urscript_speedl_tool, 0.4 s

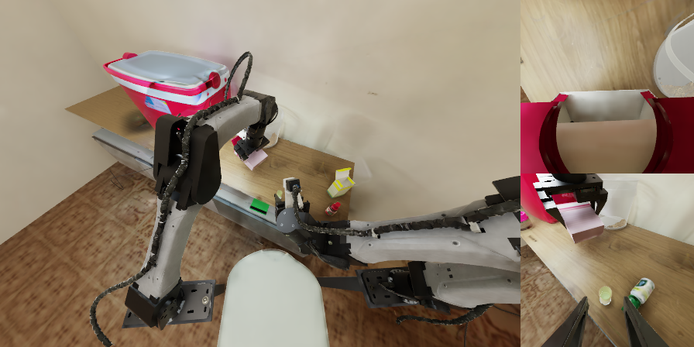R 89 447 230, -21 40 89, 97 0 23, 46. L -31 439 418, -16 96 23, 72 -4 70, 83. Camera 511, 2 81 58, 100 -3 0

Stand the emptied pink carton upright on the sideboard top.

speedl(in_tool([0.000, 0.000, 0.000, 0.00, 0.00, 0.00]), a=5) # right
rq_move(131) # right
speedl(in_tool([0.057, -0.016, -0.024, -0.15, 0.59, 0.34]), a=5) # left
rq_move(36) # left
